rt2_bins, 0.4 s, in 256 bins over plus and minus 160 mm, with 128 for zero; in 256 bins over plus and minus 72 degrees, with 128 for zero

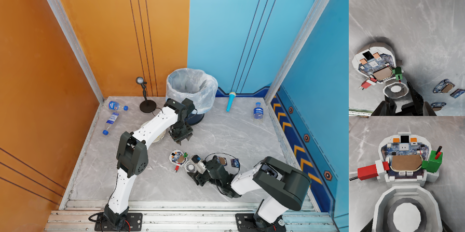R 235 -32 13, 53 62 -57, 76 -65 0, 62. L 333 18 125, -6 -20 -98, 48 -87 15, 40. Camera -123 51 882, 63 1 -77, 1 -100 -1

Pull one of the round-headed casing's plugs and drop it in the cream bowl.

0 128 128 128 128 128 128 198 127 126 96 133 132 127 146
